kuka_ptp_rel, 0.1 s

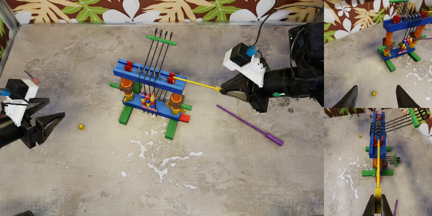R joints 5 81 66 -44 -47 -53, 314 -146 218, 26 76 -60, 95 -32 0, 9. L joints 20 55 33 -21 53 36, 278 264 186, 68 -60 -42, -66 -75 1, 57. Camera -6 -5 720, 48 1 -88, 1 -100 -1

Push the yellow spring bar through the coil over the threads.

R: PTP_REL {A1 0.57, A2 0.07, A3 0.03, A4 0.56, A5 0.32, A6 0.72}
R: GRIP(0.0)
L: GRIP(57.0)
